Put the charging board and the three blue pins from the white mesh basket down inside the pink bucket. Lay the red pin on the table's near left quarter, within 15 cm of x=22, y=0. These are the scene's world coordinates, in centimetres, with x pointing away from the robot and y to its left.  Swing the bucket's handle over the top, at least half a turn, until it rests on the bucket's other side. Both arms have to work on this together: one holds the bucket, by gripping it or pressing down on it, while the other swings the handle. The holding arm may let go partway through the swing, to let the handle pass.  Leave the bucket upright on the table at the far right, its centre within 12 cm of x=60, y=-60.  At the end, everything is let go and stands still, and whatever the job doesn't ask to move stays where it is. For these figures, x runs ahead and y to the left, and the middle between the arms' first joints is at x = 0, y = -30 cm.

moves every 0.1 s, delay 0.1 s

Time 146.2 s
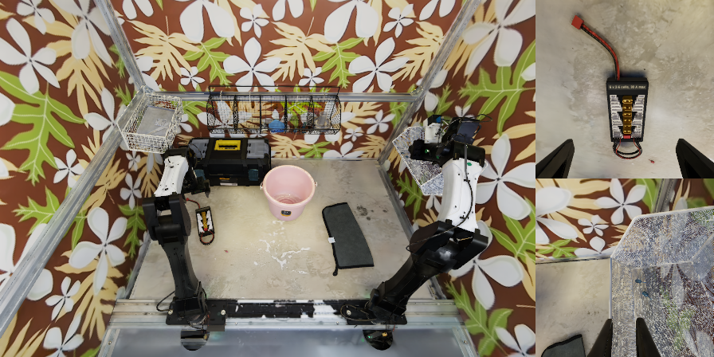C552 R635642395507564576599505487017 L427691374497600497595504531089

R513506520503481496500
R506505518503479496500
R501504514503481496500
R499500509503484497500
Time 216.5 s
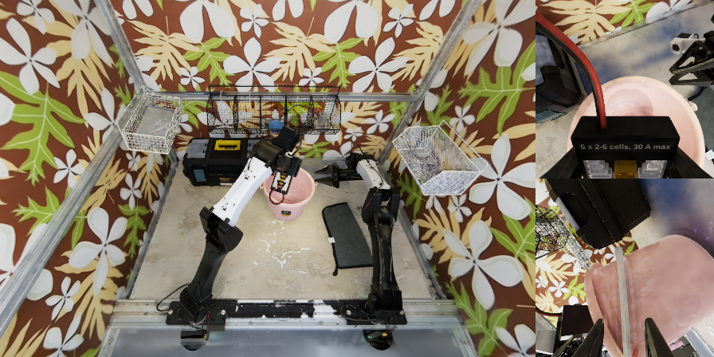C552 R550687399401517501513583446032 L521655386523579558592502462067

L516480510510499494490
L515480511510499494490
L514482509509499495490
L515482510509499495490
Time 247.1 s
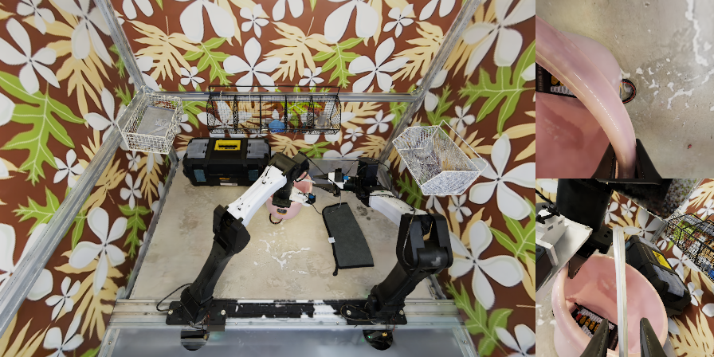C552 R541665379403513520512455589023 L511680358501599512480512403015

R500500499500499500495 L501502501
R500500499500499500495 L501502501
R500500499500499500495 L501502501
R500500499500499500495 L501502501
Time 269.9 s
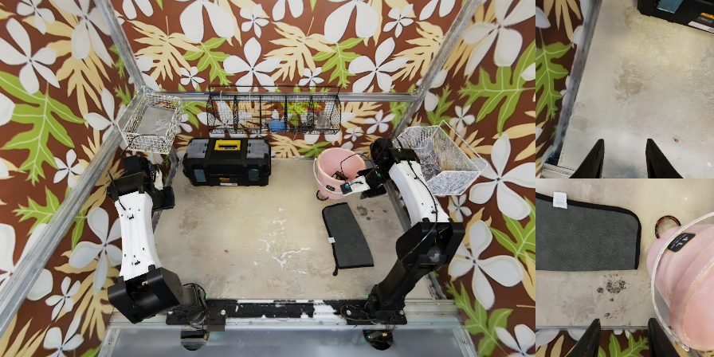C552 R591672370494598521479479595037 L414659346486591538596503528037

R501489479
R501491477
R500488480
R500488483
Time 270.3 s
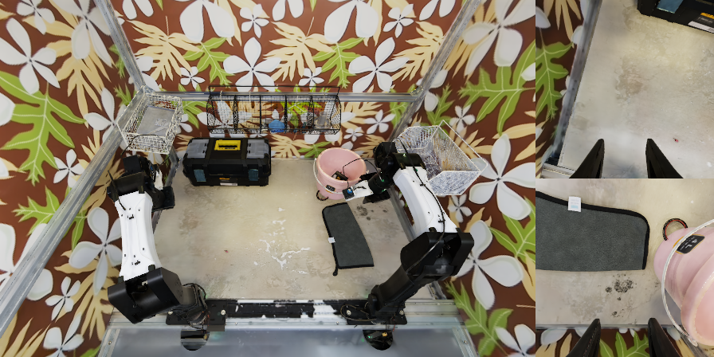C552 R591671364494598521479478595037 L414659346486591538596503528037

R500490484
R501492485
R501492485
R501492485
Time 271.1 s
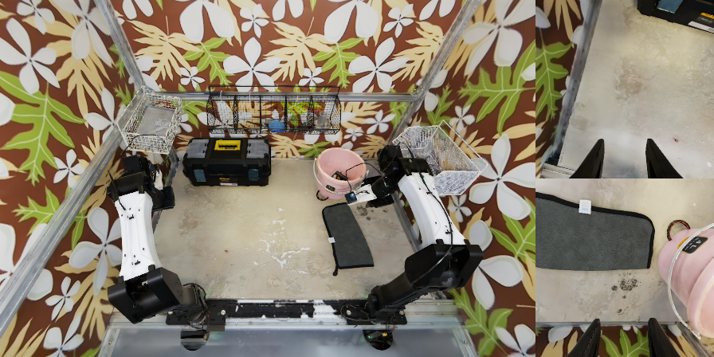C552 R592669359494597523479477595037 L414659346486591538596503528037

R500494493
R500494493
R500495494
R500497496
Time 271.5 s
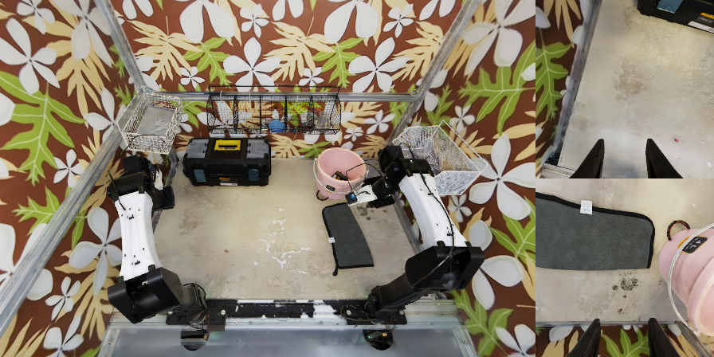C552 R592668358494597523479476595037 L414659346486591538596503528037

hold
hold
hold
hold
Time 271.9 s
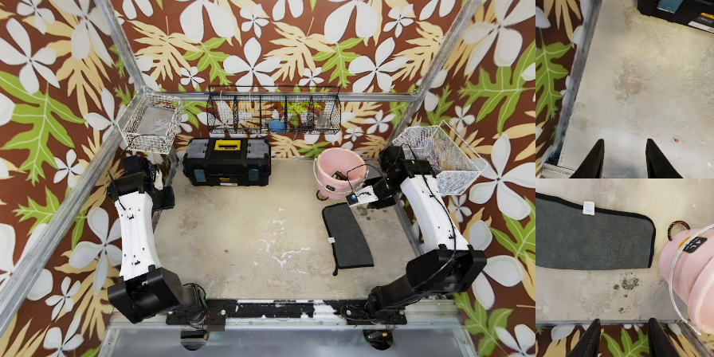C552 R591667357494597523479476595037 L414659346486591538596503528037

hold
hold
hold
hold
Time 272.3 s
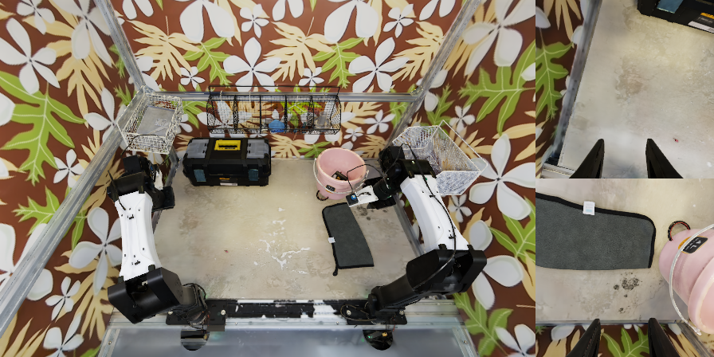C552 R591668357494597523479476595037 L414659346486591538596503528037

hold
hold
hold
hold
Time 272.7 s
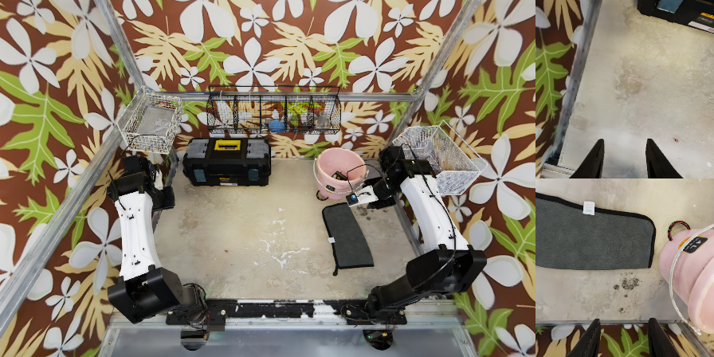C552 R591668357494597523479476595037 L414659346486591538596503528037

hold
hold
hold
hold
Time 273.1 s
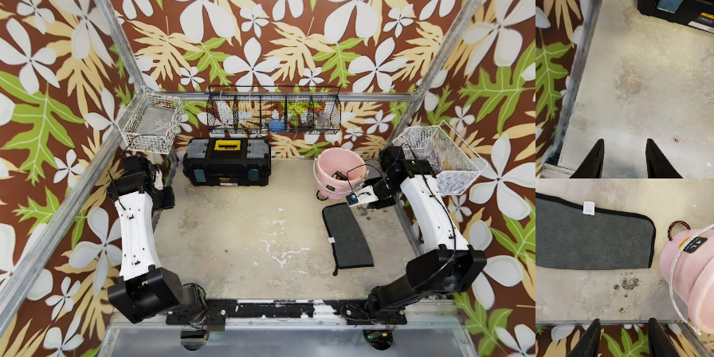C552 R591668357494597523479476595037 L414659346486591538596503528037

done
